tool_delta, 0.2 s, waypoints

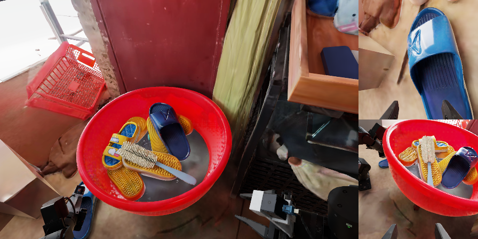R 126 422 136, -78 42 46, 40 -22 89, 43. L -450 758 241, -38 72 57, 87 49 -3, 51. Camera 874, -3 72 69, 100 3 0

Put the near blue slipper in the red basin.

R485501494495498495501 L498484520510501509499
